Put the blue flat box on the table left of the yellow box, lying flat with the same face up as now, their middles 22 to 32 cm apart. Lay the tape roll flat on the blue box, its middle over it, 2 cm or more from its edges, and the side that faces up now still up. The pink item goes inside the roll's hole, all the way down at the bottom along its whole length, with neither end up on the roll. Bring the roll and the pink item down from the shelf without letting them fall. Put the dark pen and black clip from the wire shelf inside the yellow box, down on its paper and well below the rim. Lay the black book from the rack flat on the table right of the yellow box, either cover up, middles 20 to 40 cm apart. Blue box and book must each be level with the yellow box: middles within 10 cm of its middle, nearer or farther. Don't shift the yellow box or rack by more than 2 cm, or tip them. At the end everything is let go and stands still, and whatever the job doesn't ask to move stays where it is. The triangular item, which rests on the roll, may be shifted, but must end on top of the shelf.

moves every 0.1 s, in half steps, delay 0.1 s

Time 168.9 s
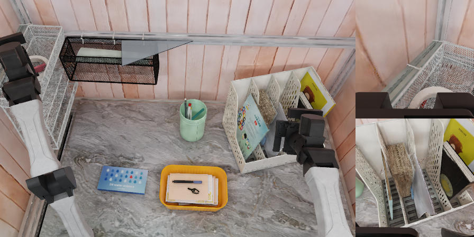C556 R590726379505566575600502492074 L376683423449533579585507552016

L513420479521500515490
L518408469523500515490
L524410459521500513490
L518430469517500509490
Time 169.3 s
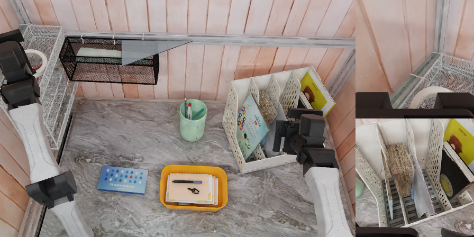C556 R590726379505566575600502492074 L377670417447520582584507553016

L515450479512500505490
L506476496508500502490
L502492506
L502496508
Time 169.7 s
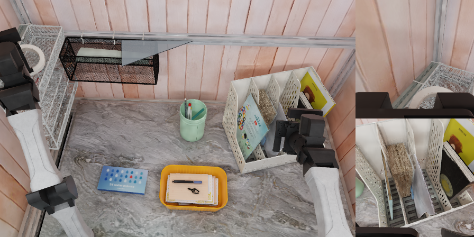C556 R590726379505566575600502492074 L379666415447517583585506553016

L500496506
L502494504
L502490504
L502492502
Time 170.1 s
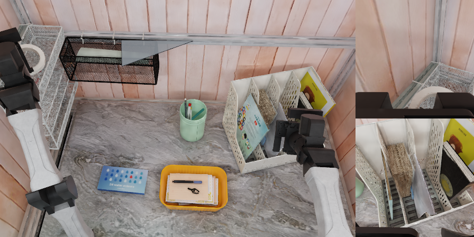C556 R590726379505566575600502492074 L379666416447517583585506553016

L502494502
L500494502
L500494500
L498496500
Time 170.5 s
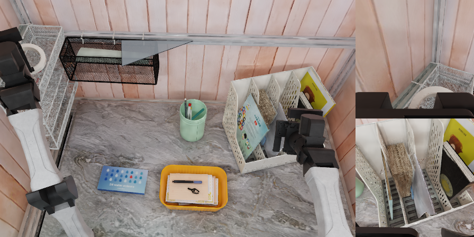C556 R590726379505566575600502492074 L379666416447516583585506552016

L498494500
L498496500
hold
hold
hold
